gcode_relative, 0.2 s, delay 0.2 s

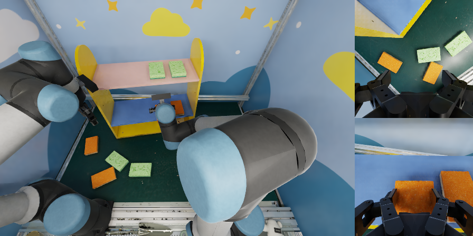R 512 26 200, 72 16 -67, 21 -98 0, 56. L 330 311 328, 2 0 -100, -64 -77 -1, 85. Camera -49 -58 800, 63 -1 -78, 0 -100 2

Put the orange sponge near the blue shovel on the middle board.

T1 G91 G1 X11.8 Y2.5 Z-6.3 A0.3 B0.3 C-0.2 S15.5
